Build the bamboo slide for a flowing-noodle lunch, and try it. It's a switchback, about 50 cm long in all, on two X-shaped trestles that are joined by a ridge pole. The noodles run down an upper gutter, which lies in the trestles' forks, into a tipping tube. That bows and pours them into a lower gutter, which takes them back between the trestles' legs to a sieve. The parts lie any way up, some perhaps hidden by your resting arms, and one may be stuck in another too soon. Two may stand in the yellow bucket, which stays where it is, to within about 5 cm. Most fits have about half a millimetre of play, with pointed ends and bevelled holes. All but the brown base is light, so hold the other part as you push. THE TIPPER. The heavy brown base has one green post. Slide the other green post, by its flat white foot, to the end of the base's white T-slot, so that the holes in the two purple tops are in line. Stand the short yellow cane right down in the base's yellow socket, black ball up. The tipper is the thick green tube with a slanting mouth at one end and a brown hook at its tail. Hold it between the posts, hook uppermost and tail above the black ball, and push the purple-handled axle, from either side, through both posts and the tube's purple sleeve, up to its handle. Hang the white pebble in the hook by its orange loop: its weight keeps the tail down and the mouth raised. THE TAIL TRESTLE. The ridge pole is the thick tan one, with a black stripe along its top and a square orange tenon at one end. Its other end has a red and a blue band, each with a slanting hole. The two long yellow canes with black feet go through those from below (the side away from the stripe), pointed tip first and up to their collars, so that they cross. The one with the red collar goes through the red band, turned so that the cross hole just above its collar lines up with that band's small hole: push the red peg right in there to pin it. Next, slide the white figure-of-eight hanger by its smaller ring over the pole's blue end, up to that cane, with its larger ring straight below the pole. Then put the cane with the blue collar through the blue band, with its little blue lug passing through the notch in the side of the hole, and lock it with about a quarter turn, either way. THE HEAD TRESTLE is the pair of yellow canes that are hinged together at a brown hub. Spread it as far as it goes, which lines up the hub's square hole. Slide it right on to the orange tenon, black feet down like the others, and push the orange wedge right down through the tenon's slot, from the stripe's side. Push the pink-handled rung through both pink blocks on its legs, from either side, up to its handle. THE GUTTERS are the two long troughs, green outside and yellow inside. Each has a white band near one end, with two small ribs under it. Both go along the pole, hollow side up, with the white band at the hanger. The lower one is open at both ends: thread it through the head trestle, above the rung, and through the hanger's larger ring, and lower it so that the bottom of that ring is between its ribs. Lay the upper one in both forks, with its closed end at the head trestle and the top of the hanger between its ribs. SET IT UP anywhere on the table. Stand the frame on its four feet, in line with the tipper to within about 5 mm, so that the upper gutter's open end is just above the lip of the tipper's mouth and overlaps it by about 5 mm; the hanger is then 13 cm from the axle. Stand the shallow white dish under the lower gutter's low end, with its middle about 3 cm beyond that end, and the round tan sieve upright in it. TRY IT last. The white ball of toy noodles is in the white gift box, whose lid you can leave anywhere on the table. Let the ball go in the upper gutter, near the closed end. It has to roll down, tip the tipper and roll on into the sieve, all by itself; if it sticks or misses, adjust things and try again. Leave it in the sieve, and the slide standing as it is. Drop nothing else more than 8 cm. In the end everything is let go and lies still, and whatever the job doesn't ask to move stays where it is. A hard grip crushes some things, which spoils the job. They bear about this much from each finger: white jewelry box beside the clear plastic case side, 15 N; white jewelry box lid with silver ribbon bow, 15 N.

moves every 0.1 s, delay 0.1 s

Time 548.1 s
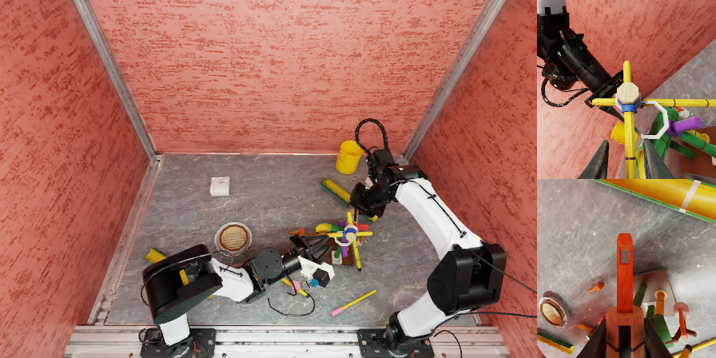C551 R568680366478595524585531457028 L542670337588489545532586459031

L479512507497492504500
R500499502 L481512508497492504500
R500498501 L484512510497492504500
R500498501 L486512511497492504500
